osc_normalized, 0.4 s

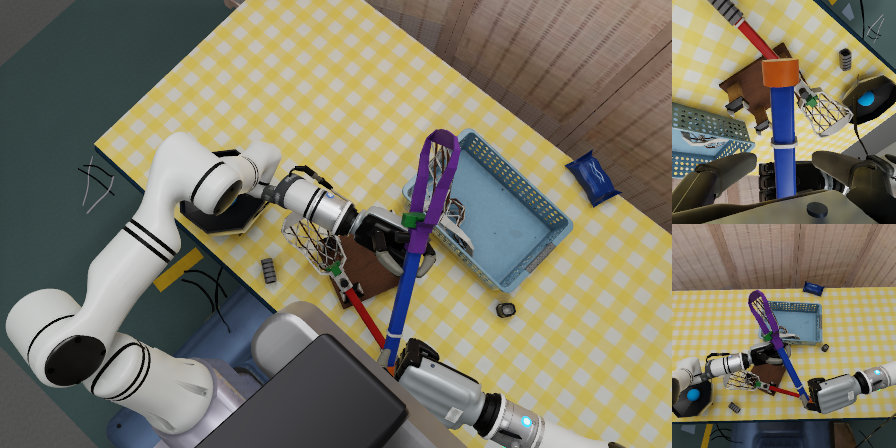R 272 -99 300, 25 53 -81, -59 75 30, 41, tips -10 69 129, -9 132 136, -15 89 80, -33 88 75, -52 93 72. L 367 -25 320, -50 -64 58, 62 -73 -28, 21, tips -7 79 128, -5 124 136, 5 90 80, 22 91 75, 41 97 72. Camera 210 -18 1110, 17 16 -97, 67 -74 0

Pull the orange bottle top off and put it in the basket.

[-0.116, -0.121, -0.049, 0.115, 0.017, 0.090, -0.02, 0.000, -0.008, 0.001, 0.000, 0.012, 0.002, 0.000, 0.000, 0.000, 0.000, 0.000, 0.000, 0.000, 0.000, 0.000, 0.082, 0.044, 0.115, 0.003, 0.049, 0.036, 1.00, 0.000, 0.000, 0.000, 0.000, 0.000, 0.000, 0.000, 0.000, 0.000, 0.000, 0.000, 0.000, 0.000, 0.000, 0.000]
